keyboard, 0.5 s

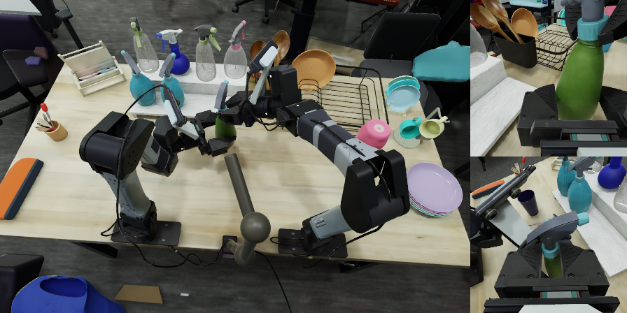R -29 611 505, -86 41 32, 42 18 89, 28. L -14 714 508, 91 8 41, 41 1 -91, 66. Camera 849, 1 87 49, 100 -1 0

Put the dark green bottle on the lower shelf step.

R> a2 f10 w6 i2 j1 x28 L> s1 x40
